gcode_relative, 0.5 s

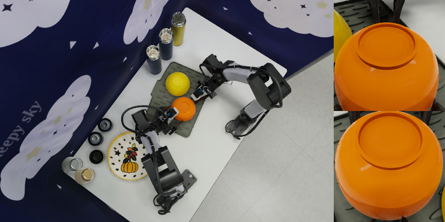R 232 -124 23, 9 79 -61, 99 -11 1, 20. L 246 -2 27, -14 -87 -47, -99 14 4, 81. Camera 148 144 1180, 12 -11 -99, -70 -71 0

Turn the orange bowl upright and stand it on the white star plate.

T1 G91 G1 X1.2 Y-8.3 Z-1.3 A1.8 B0.0 C0.1 S20.3
T2 G91 G1 X-2.7 Y-12.3 Z15.6 A9.7 B-1.3 C-0.2 S71.0
